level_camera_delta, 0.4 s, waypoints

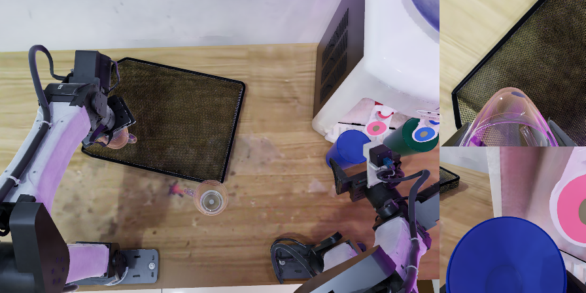R 294 735 197, -29 38 88, 93 -9 35, 91. L -252 737 263, -14 97 19, 85 2 52, 71. Camera 808, 0 96 28, 100 0 0

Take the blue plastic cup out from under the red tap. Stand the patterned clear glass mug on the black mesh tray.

R492511506494503510501 L498496508506499502460
